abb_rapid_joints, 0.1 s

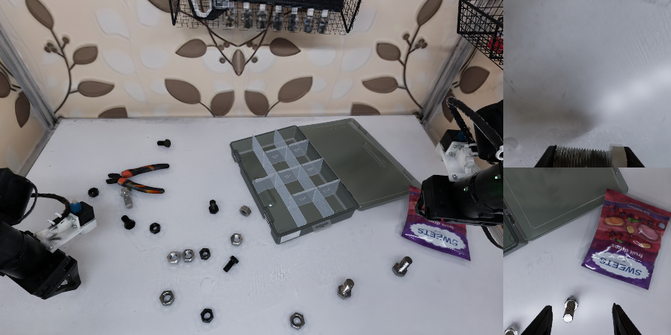R joints -8 74 58 -50 1 0, 296 -345 142, 40 -6 -91, -14 -99 0, 49. L joints 6 80 45 -49 6 37, 236 316 45, 11 -9 -99, -50 -86 2, 50. Camera 10 -13 571, 68 -2 -74, -3 -100 0
T_ROB_R: MoveAbsJ [-7.5,74.5,58.5,-50.0,0.6,0.3], vmax, fine, tool0;
T_ROB_R: g_MoveTo 49.1;
T_ROB_L: MoveAbsJ [6.4,80.2,44.5,-48.9,5.6,36.6], vmax, fine, tool0;
T_ROB_L: g_MoveTo 50.0;

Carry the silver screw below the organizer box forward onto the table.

T_ROB_R: g_MoveTo 49.4;
T_ROB_L: MoveAbsJ [13.0,86.3,52.2,-48.9,10.2,51.9], vmax, fine, tool0;
T_ROB_L: g_MoveTo 37.3;
